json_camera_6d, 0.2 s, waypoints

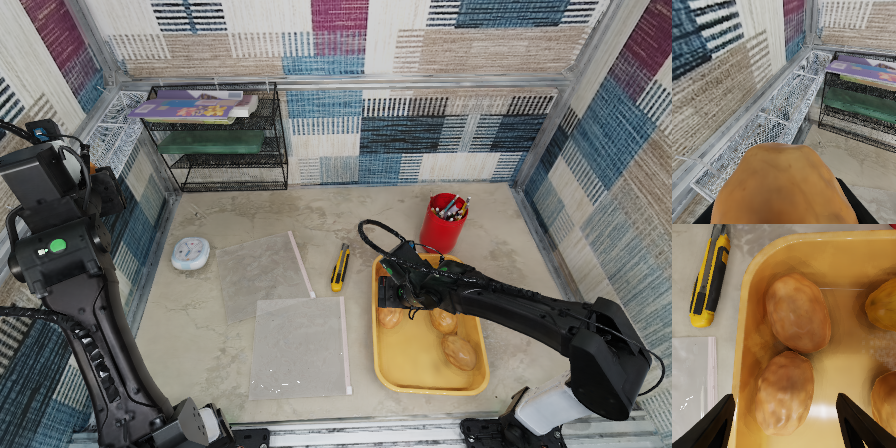R 145 166 871, -13 21 97, 99 7 12, 77. L -412 -67 600, -46 -41 79, 88 -32 35, 63. Camera 885, 0 -64 -77
{"right": {"position": [0.145, 0.166, 0.871], "rotation": [0.038, -0.974, 0.222, 0.990, 0.067, 0.122], "gripper": 0.077}, "left": {"position": [-0.412, -0.067, 0.600], "rotation": [-0.113, -0.857, -0.503, 0.883, -0.319, 0.345], "gripper": 0.063}}

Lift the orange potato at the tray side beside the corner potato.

{"right": {"position": [0.148, 0.169, 0.872], "rotation": [0.039, -0.974, 0.225, 0.993, 0.063, 0.103], "gripper": 0.076}, "left": {"position": [-0.428, -0.079, 0.593], "rotation": [-0.113, -0.829, -0.548, 0.838, -0.375, 0.395], "gripper": 0.030}}
